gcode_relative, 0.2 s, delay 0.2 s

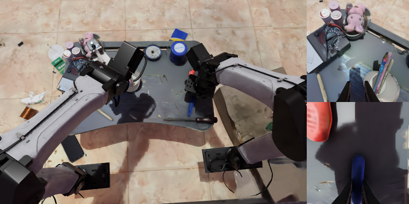R 263 -183 271, 0 0 -100, -43 -90 0, 16. L 335 133 386, 54 25 -80, 43 -90 1, 23. Camera 64 30 966, 25 -6 -97, -12 -99 3

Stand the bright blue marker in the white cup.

T1 G91 G1 X9.0 Y24.8 Z17.1 A-0.5 B-5.1 C4.3 S0.0
T2 G91 G1 X-6.8 Y20.0 Z2.1 A-1.6 B3.1 C3.9 S23.2
